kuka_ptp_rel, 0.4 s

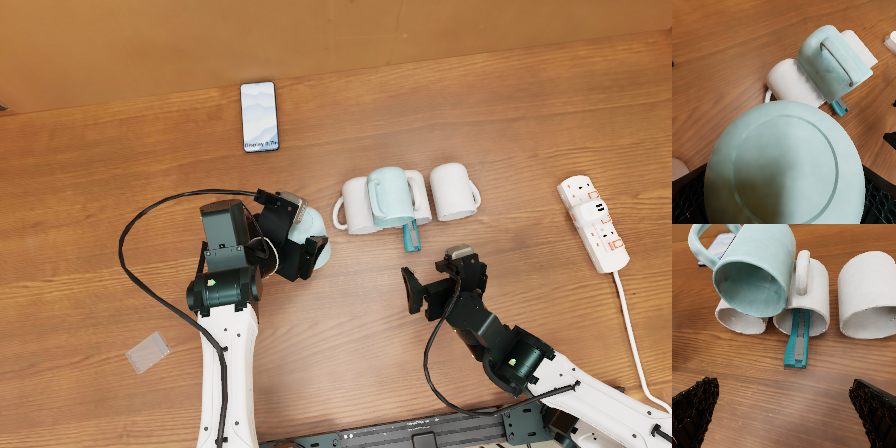R joints 42 80 27 12 21 27, 298 -61 103, 76 22 -61, 16 -98 -15, 97. L joints 1 94 67 -36 35 23, 380 158 169, 38 -57 -73, -58 -76 30, 75. Camera 225 124 957, 20 -3 -98, -15 -99 0

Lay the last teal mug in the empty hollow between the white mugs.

R: PTP_REL {A1 2.59, A2 -1.20, A3 -4.25, A4 10.25, A5 5.47, A6 -9.68}
R: GRIP(97.2)
L: PTP_REL {A1 -3.91, A2 6.47, A3 17.99, A4 -13.19, A5 -3.76, A6 -12.04}
L: GRIP(33.8)
